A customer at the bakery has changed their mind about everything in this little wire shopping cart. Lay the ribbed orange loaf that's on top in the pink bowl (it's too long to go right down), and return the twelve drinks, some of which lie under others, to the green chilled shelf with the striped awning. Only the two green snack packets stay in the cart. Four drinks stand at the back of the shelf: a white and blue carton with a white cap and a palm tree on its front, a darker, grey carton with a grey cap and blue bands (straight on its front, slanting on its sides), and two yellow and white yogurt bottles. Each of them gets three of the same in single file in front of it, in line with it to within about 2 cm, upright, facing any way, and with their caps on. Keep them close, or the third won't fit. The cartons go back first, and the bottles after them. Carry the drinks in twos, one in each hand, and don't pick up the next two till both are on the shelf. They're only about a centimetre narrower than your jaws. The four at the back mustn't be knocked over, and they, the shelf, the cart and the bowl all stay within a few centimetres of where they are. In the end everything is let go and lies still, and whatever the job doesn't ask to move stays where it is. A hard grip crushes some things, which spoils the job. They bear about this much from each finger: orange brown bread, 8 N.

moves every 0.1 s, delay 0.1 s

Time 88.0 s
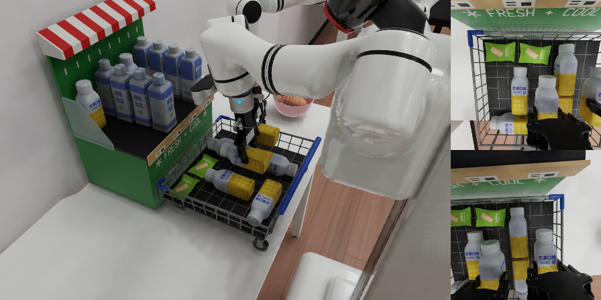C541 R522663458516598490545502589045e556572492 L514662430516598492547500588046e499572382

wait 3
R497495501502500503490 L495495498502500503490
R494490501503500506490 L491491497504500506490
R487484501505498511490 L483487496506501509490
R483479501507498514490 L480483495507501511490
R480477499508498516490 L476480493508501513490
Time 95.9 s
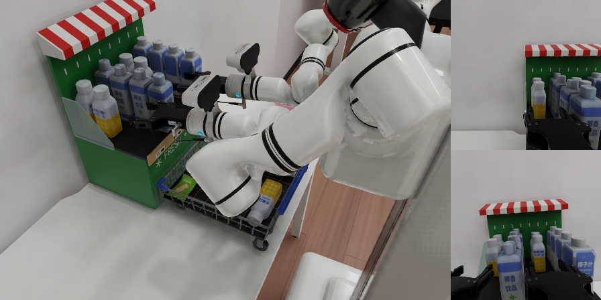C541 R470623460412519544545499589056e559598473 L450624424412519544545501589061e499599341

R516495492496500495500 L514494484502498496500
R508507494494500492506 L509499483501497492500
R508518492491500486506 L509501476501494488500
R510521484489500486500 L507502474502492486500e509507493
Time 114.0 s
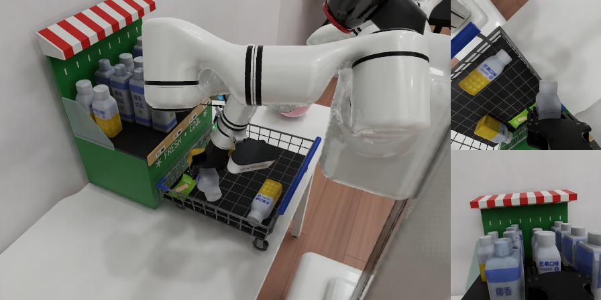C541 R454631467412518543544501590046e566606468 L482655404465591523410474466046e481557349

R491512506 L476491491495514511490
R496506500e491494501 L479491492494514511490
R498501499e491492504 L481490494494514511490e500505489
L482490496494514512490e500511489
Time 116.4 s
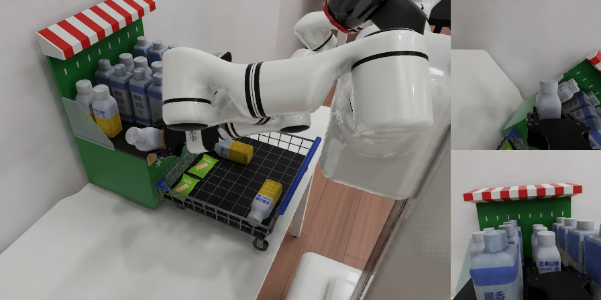C541 R452634468412518543544500590046e557599470 L456628407416543533501440580046e485572357

L497493507490507513490
L497494509488507513490
L496494509489507513490
L495495511489507513490e505518490
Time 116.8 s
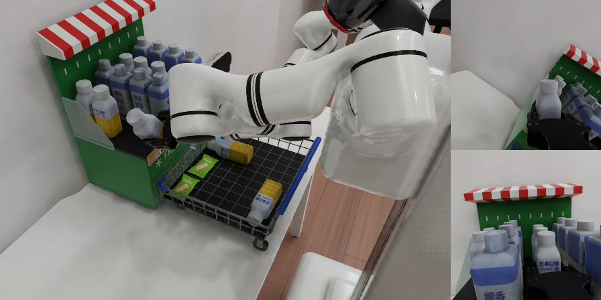C541 R452634468412518543544500590046e557599470 L455625412413532537521456587046e487578356

L494498511488507512490
L493499514489507512490
L492499515489506513490e505513494
L488503518488506513490
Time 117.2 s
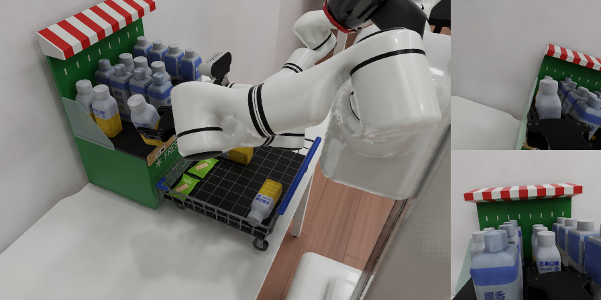C541 R452634468412518543544500590046e557599470 L452624417412523541536478591046e488582354

L483504522488506513490
L478506523490504510490
L478508523494503507490
L480507519495502506490e507513497
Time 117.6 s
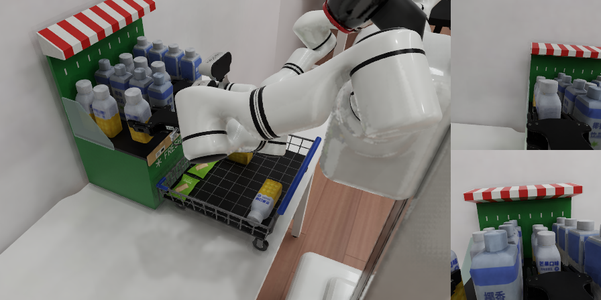C541 R452634468412518543544500590046e557599470 L444627426412516544544496590046e490585355

L487504512497501504490e507516490
L488506505
L488505506
Re496496500 L489504506e506511493
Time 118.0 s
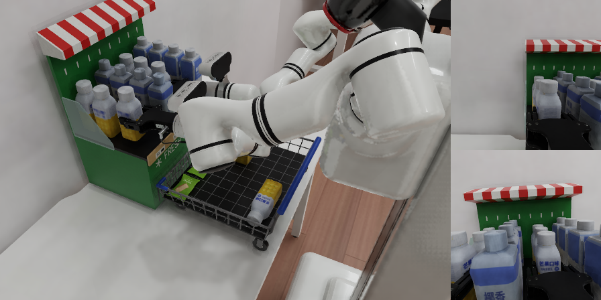C541 R452634468412518543544500590046e557598470 L438629430411515544545500590046e492589353

Re496496500 L492503506e507514491
L493505502
L496502502
L497502502
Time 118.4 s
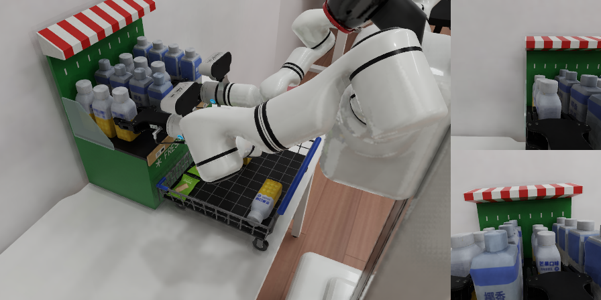C541 R452634468412518543544500590046e556598470 L435631431411515544544500590046e494592352

L498504503e509513493
L498505503e511516492
L498508500
L498504500
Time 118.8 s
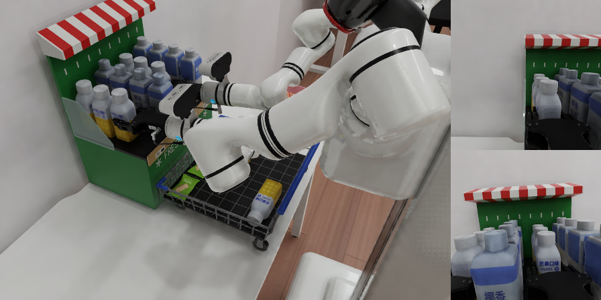C541 R452634468412518543544500590046e556598470 L434633432411515544545500590046e496595350

hold
hold
hold
R500500500499500500514 L501500501500500500517
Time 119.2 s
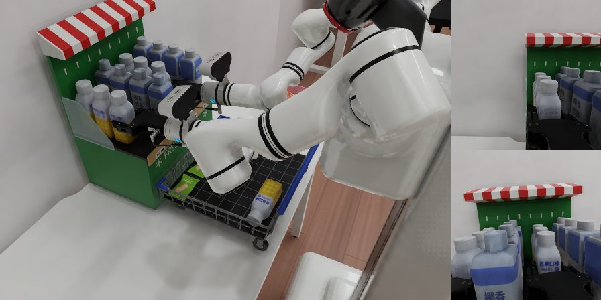C541 R452634468412518543544500590046e556598470 L434633432411515544545500589046e497595350

R500500500499500500511 L501500501500500500517
R500500499500500500508 L500500500499500500514
hold
hold
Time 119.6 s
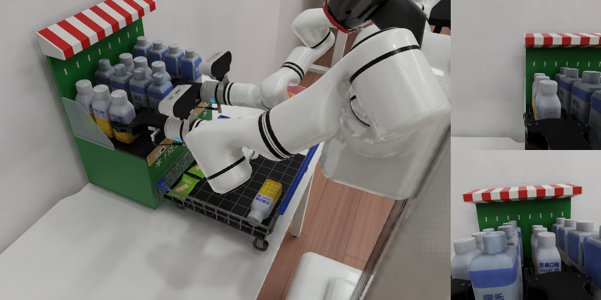C541 R452633468412518544544500590056e556597470 L434633433411515544545501589061e497595350

hold
hold
R505498497 L508496496
R511495494 L517493491
R515494494 L525491487
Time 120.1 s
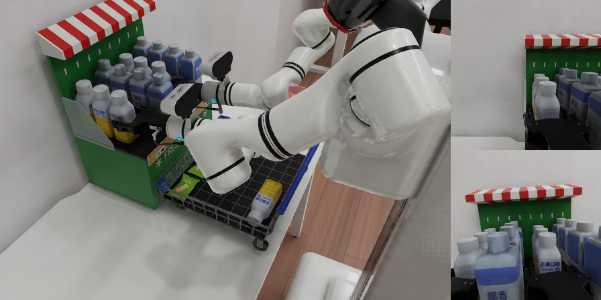C541 R454632466412518543544500590056e556598471 L437631431411515544545501590061e497596349

R517493494 L529489485e510513480
R511496496 L519493491e511514483
R512495495 L519495489
R517493493 L526490486
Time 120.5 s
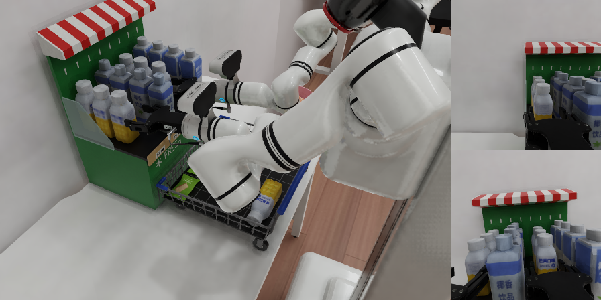C541 R460630464412518543544500590056e558599472 L446627426411514544544501590061e500599343

R512495495 L520494491
R513495495 L517495487499500495493e508507484
R519492493 L521492479497500490493e508506478
R521492490499499499500 L518497478498498485500
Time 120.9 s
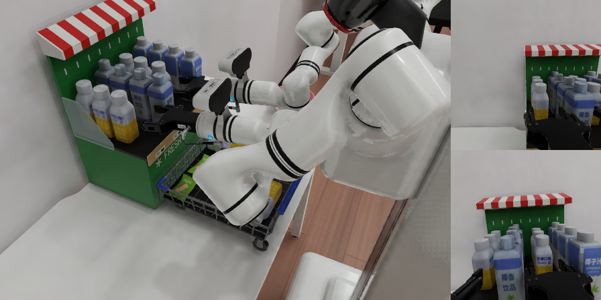C541 R466627461412518543544500590056e560600473 L455623420413521544545501589055e502601339

R520494491498498497500 L513505483496497482500
R519496493496496495506e513502511 L514509488497497481500
R519498494494495494506e515501515 L515508490498496482500
R515502496492495493500 L517511492498495482500
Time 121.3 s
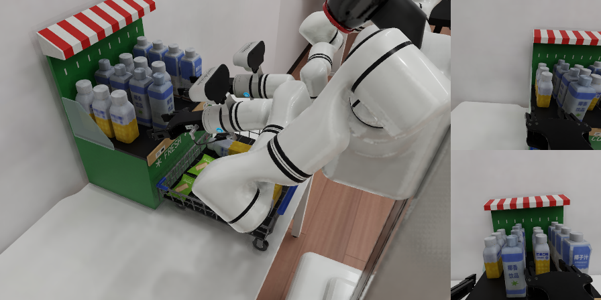C541 R474625457411525537539502592061e563600476 L461627414420546537540496592055e503602339

R511506498492495492500 L517512494499494482500
R510507499492495492500 L518513494500493482500
R510507499493495492500 L519513494501492482500
R509508499493496491500 L520514495501492483500
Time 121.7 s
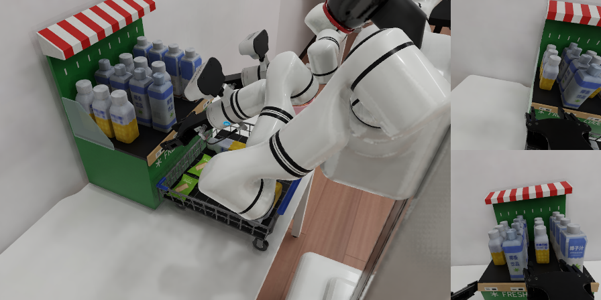C541 R478628456412540527533508594061e567596484 L468633410431567529528488595055e505604345

R509509499492496491500 L520514495501491483500
R509509499492496491500 L521514495501490483500
R510511500493497490500 L521513495502490483500e498496513
R509511500493498490500 L521514496503490484500e495495508
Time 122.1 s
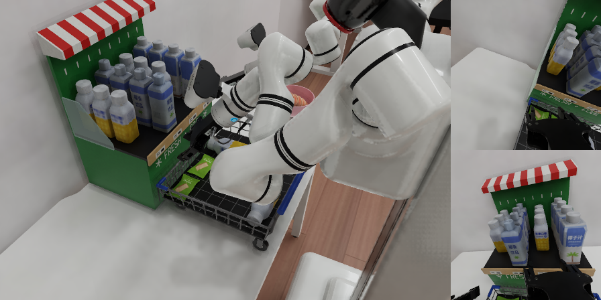C541 R482633455418555517529514595061e570591490 L477639408447582522510480597055e509606352

R509510499493499490500 L518512494502490486500
R508510499493499490500 L520513495502488485500
R508511499493499490500 L521513496502488485500
R508512501495500490500 L521513496502488485500e498498503
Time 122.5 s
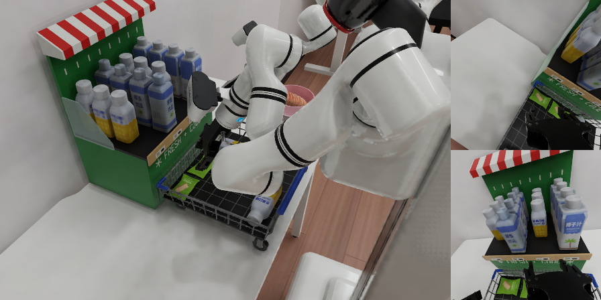C541 R486638454427568509530520593061e570586494 L485644406461591517490477597055e509605355

R508513500496500489500 L521513495502487485500e495497500
R507513499496500489500 L518511495501488487500
R507512501496501489500 L519511496501487487500
R507513501496502488500e488483502 L521512496502486486500
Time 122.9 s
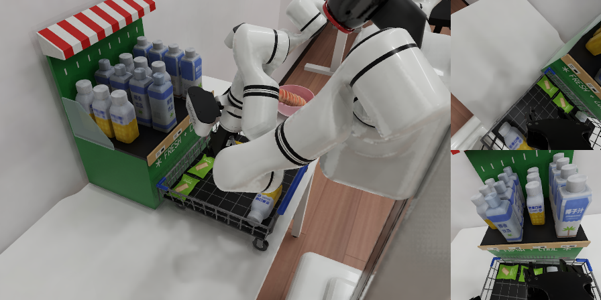C541 R490645454440580505534520592061e567581495 L493649405478596514466479592055e510606356

R507513500497502488500e486483501 L520512495502487487500
R506512501498501488500 L521512495501486487500
R507513500499501488500 L521512496501486486500e500502494
R506512501499502488500 L520511496501486487500e499502492
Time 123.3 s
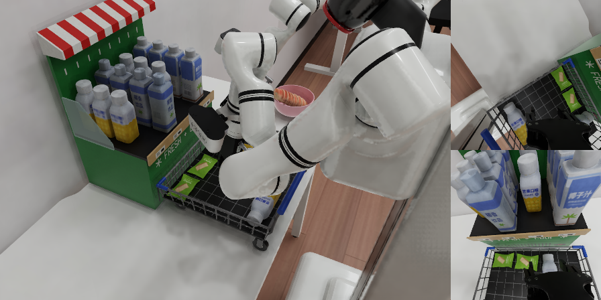C541 R494650454455589503539516591061e562576494 L502654403494599514445485582055e513607355

R508513499499501487500 L517511495500486488500
R507513500499501488500 L518511496500487487500
R507513499499501488500 L520511498500486487500
R508512500500502488500 L520510498500485487500e501503488
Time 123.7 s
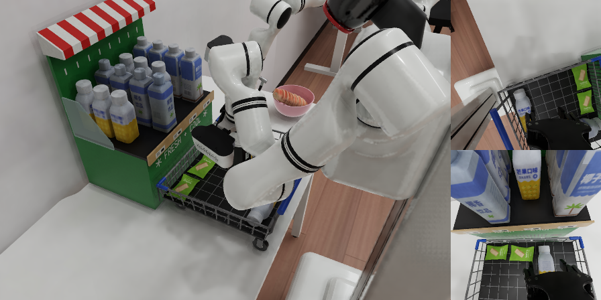C541 R497656453472596502542510590061e556574491 L509658401509599514428497569055e514609352

R506510500500501489500 L518509498500487488500e497501484
R504507499500500493500 L509507496500493493500
R503505500500501495500 L509506498500493494500
R504505499500500495500 L510505498499492494500
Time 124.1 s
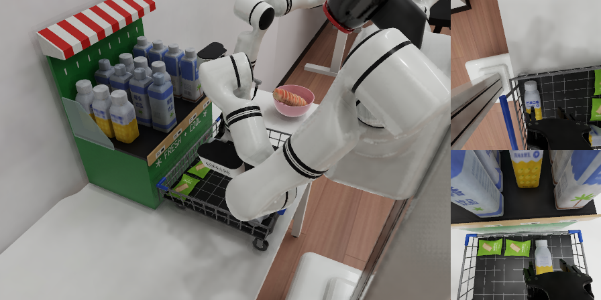C541 R499659453484599502543505590061e552574487 L514661400519597516419507558055e514610348

R503505500501501495500 L510504499500494494500e493498488
R503504499501501496500 L508504499500495494500e489496484
R502503500 L503504497499497497500
R503504500500499497500 L504503499499496497500
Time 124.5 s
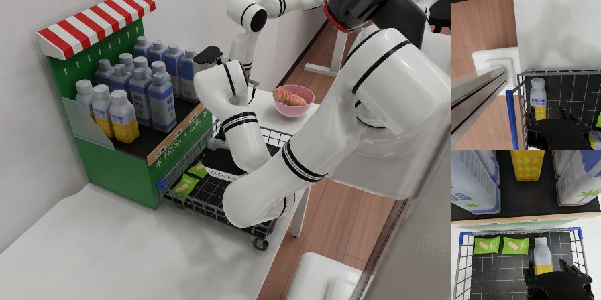C541 R500661453488599503544503590061e550574485 L518662400525595517415513551055e513609344

R504505500500499495500 L507504499500495496500e494497489
R504505499500500495500 L508504499500495495500e492496485
R502502500 L503503497
hold
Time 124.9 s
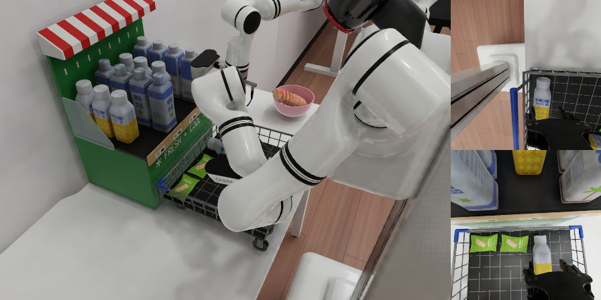C541 R501662453494600503543500590061e548574483 L520663400528594518413517546055e511608341

hold
hold
R501508500 L502506502
R500516501499501500500 L503512504501501500500
R500519501 L505514505e496497492
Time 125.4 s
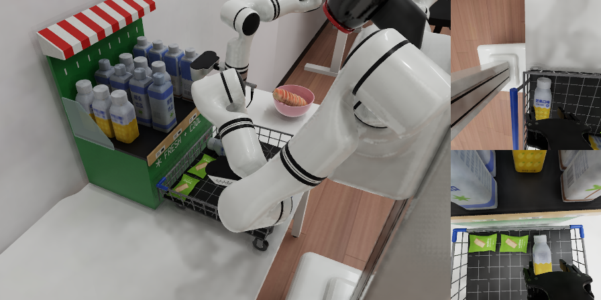C541 R501665452494600502544501590061e548576482 L520665400528594518413517547055e511608340

R499519502 L505515504e494496491
R499518500 L503515502
R499518500 L504514503
R499518501 L505514503
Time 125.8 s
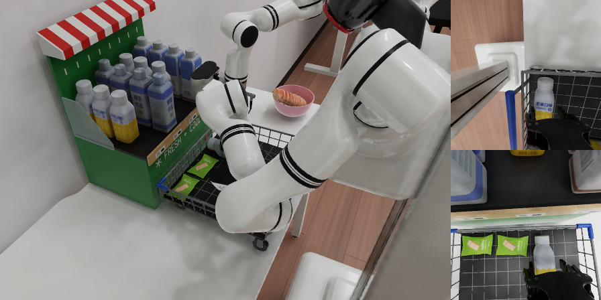C541 R500672453494600502544501590061e549579481 L522671402528594519413517547055e511608338

R499518501 L505514503e497498496
R500513501 L504510502e493495495
R500508500 L501507500
R499504500500501500460 L500503501500501501460
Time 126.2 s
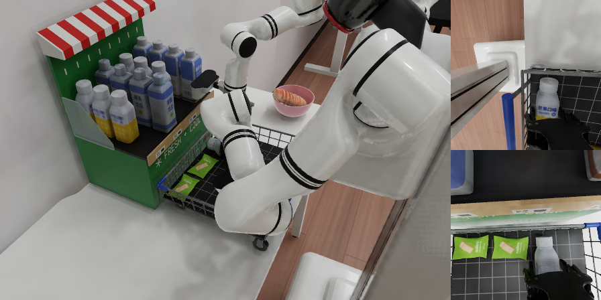C541 R500678453494600502544501590061e549582479 L524676403529594519413517547055e510608337

R499502500500501500460 L500501501500501501460
R499501500500500500460 L500500501500501500460
R499501500500500500460 L500500500500501500460
R500500500500500500460 L500500500500500500460
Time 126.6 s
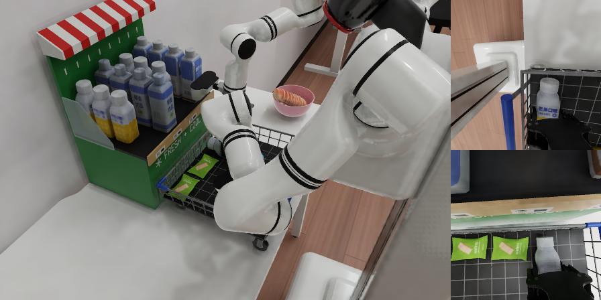C541 R500678453495600502545501589045e549582479 L524676403529594518414517548049e510608337

R500500500500500501460
R499495500 L500495501
R499490501 L500490500
R499485501 L500485501
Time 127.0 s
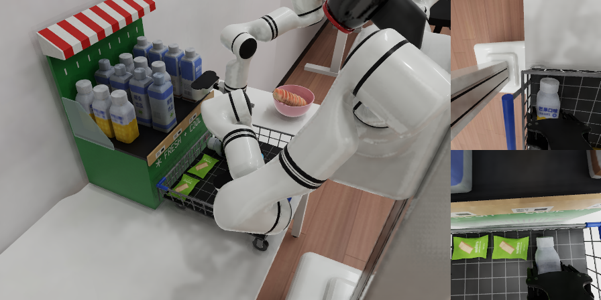C541 R500677453494600502544501590045e549581480 L524674402529594518414517547049e509607337

R499482500 L500482501e486490499
R499478500 L499478502e483488500
R499475500 L499476502
R498484500 L499484501
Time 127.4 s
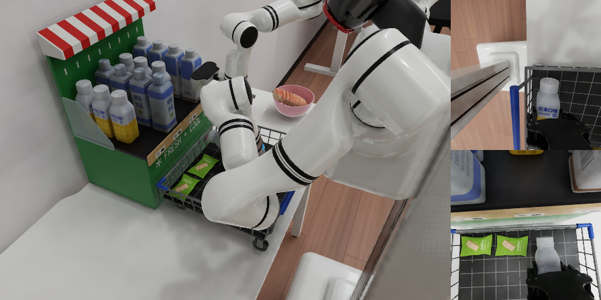C541 R501669453494600502545501589045e549578482 L524666402529594518413518547049e505604338

R498494500 L499494501
hold
hold
hold
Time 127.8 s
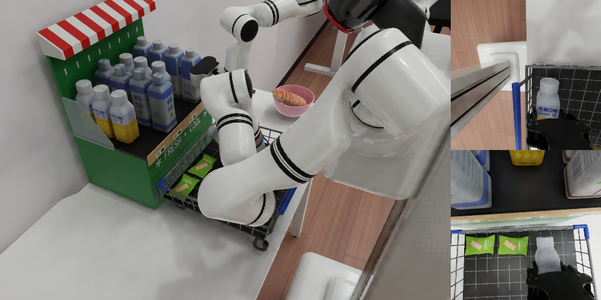C541 R500667453494600502545501590046e549577483 L523665403529594518414517547049e504603339

R499494501501500502490 L495495503501503503490
R498490500502500505490 L490492505501505506490
R497486501503499508490 L482487508502508510490
R498484501504498510490 L476484509502510512490
R497481502505497512490 L472483509503511514490
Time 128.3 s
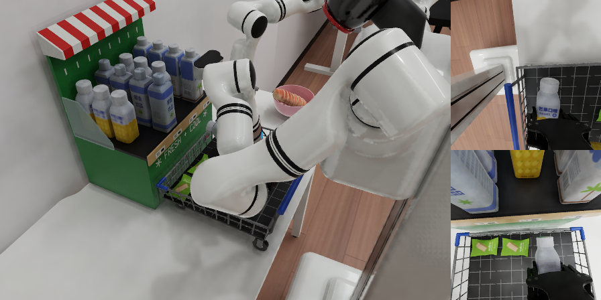C541 R499661453483598506545502589046e551575485 L517660405519597517418506557049e500600342

R497479501505497512490 L471483508503512515490
R496478501506497513490 L471483507502512516490
R494477501506497514490 L471483506502512516490
R494478501506497514490 L472484505501512516490
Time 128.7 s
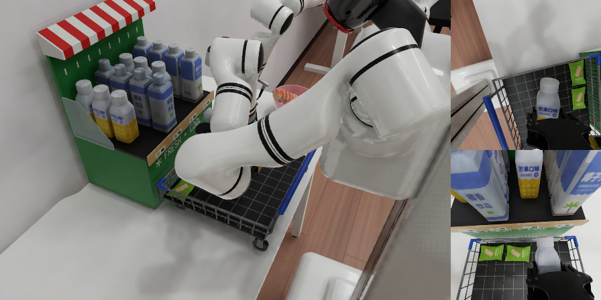C541 R497652453465593512541503591045e553573489 L505653408501598520430487570049e495594346

R493478502506497514490 L472485503501512516490
R492480503506497514490e500495503 L473486504500512516490
R490480504505498514490e500496501 L473486503500511516490
R489481504506497514490 L475486503500511516490
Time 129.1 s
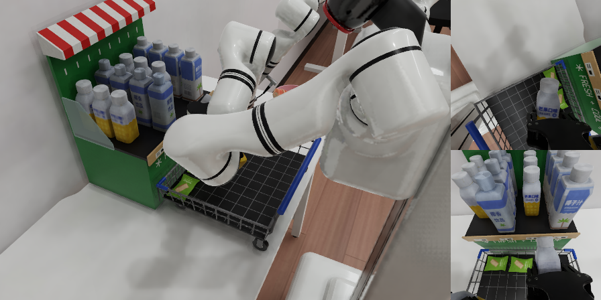C541 R493644454446582518538504592045e554573489 L494648410482596521447472580049e491588348

R488481503506497514490 L475486503499511516490
R490484502506498513490 L476486503498511517490
R489484502505498514490 L476486503498510517490
R489485502505498514490 L477487502498510517490
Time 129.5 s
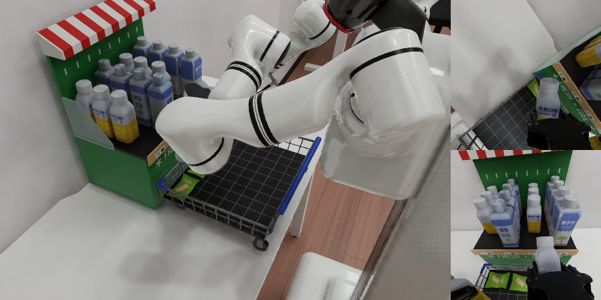C541 R488636456430568523535504594046e554574489 L484642411464590523468464588049e488583349

R489486503505498514490 L477487503497510517490e493485504
R489487502505498514490 L479487503496510517490e494484507
R489487503506498513490 L479486504496510517490
R489488503506499513490 L480486503496509517490
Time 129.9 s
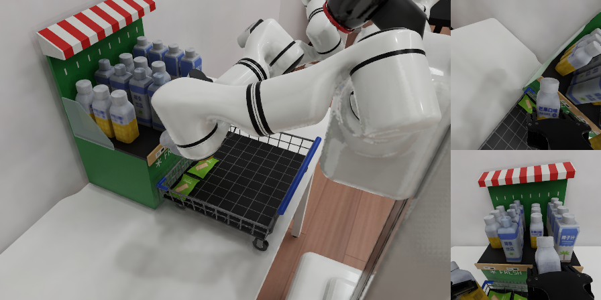C541 R483630457418551525531503595046e556579488 L476637412447581526490463592049e486578352

R489488503505499514490e512522497 L481486503496508518490
R491490502505499514490e517526498 L483486505495508518490
R492492502505499514490 L485487506494508518490
R492493500505499514490 L485486506494506518490
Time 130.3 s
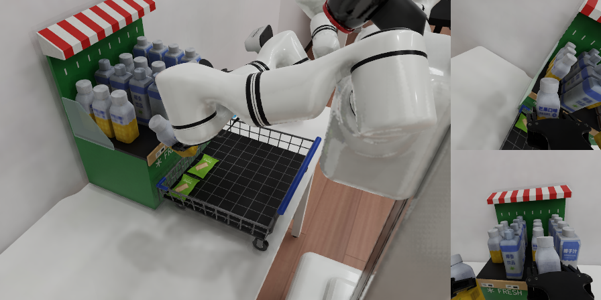C541 R479625459409531528530502595045e559587486 L468632414431567528509470595049e486575358

R492493500506499514490 L486487506493506518490
R492494499506500514490e518527491 L487487508493505518490e506495523
R492496499506501515490e522530488 L487488508493505518490e508497522
R490503500504501513490 L486490510493505519490
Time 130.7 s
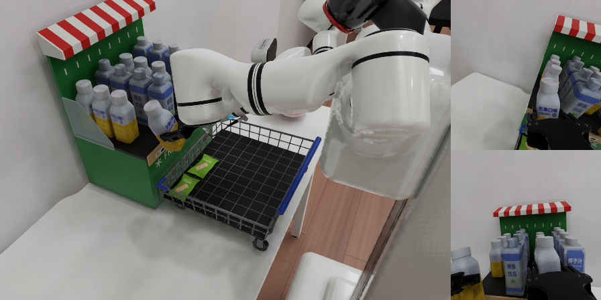C541 R475622459405509529530501595045e563595482 L463627416418551528522483596048e489574366

R487507501505501512490 L486493509493504519490
R485508502505501509490e509520481 L482501512494503517490
R485509502504501505490e510517484 L479506514496502514490e509519501
R490505504501502503490 L483505510497501509490e506521494
